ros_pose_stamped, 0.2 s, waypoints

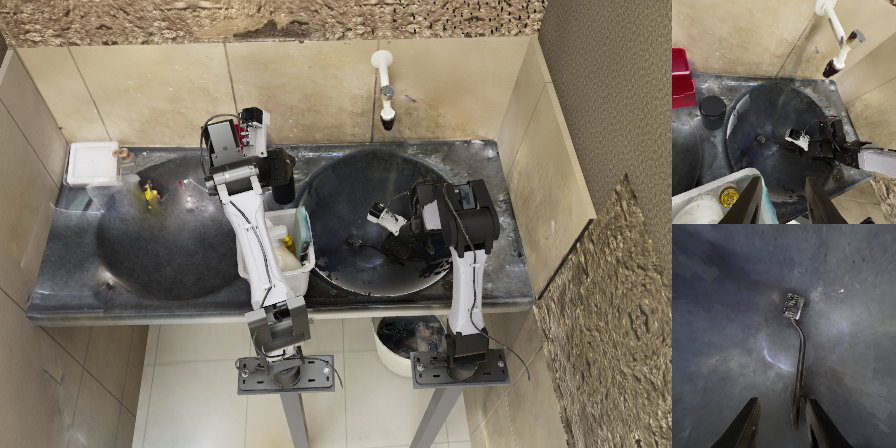R 366 -68 -63, 27 46 -85, 84 -54 -3, 34. L 310 174 356, 66 -47 -59, -24 -87 43, 33. Camera -437 95 1290, 54 -2 -84, -4 -100 0
right_pose: {position: {x: 0.3659, y: -0.0682, z: -0.0630}, orientation: {x: -0.846, y: -0.456, z: -0.236, w: 0.144}}
right_gripper: {position: 0.0337}
left_pose: {position: {x: 0.3102, y: 0.1739, z: 0.3556}, orientation: {x: 0.890, y: -0.027, z: 0.379, w: 0.252}}
left_gripper: {position: 0.0326}

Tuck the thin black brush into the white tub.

right_pose: {position: {x: 0.3707, y: -0.0773, z: -0.0801}, orientation: {x: -0.861, y: -0.434, z: -0.235, w: 0.120}}
right_gripper: {position: 0.0342}
left_pose: {position: {x: 0.3259, y: 0.1802, z: 0.3654}, orientation: {x: 0.899, y: 0.026, z: 0.358, w: 0.253}}
left_gripper: {position: 0.0339}
